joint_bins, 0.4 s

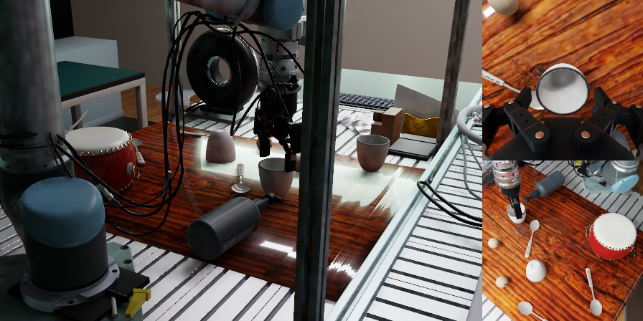R joints -28 -90 107 -108 -90 3, 468 -123 73, 0 0 -100, -50 -86 0, 89. Camera -516 -587 507, 81 45 -37, 49 -87 0

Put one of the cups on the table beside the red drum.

128 129 129 126 128 128 255
